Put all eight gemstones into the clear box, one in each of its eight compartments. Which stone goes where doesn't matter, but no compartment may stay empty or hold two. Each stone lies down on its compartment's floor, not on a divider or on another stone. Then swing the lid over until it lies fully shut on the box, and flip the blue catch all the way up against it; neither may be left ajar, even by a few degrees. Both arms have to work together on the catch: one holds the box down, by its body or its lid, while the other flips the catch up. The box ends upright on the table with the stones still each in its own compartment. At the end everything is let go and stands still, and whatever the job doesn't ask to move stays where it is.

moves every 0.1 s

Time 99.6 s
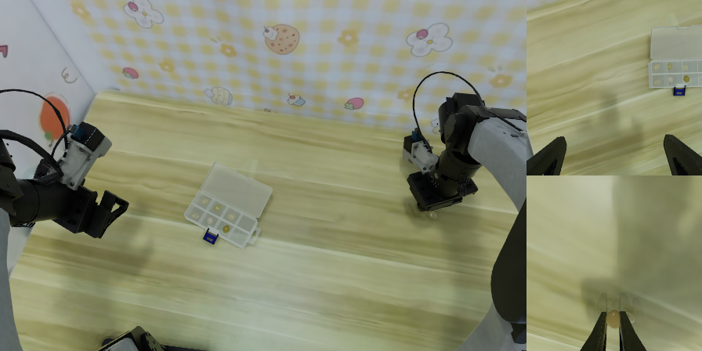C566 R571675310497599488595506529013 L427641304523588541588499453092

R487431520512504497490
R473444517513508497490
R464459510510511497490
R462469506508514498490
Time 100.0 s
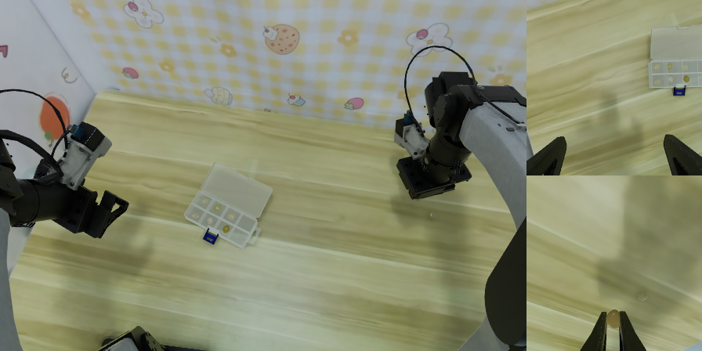C566 R561665312498600492596504526013 L427641304523588541588499453092

R461472505509516498490
R459473503509517499490
R473475502508514499490
R473478500507514499490
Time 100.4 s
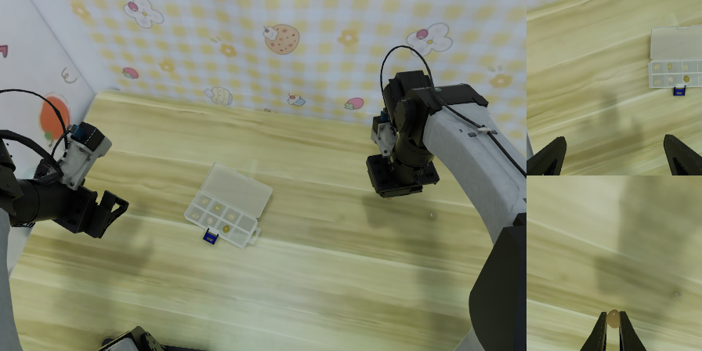C566 R549663311498600494599503515013 L427641304523588541588499453092

R469480499506515499490
R461481497507515499490
R472481499507512499490
R473481499507514500490
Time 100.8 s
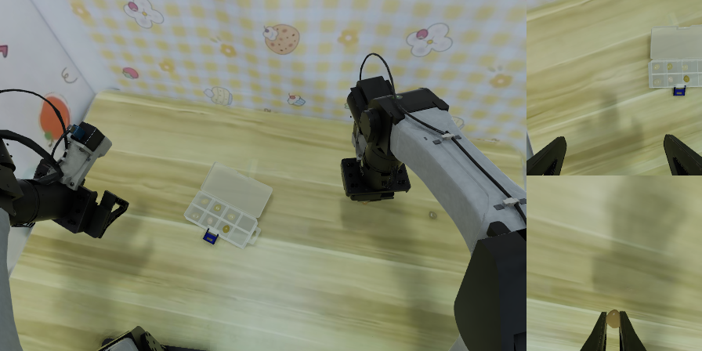C566 R538663309499600494600502506013 L427641304523588541588499453092

R469480501507515500490
R461481500507516500490
R471481503508512500490
R471481506508514501490
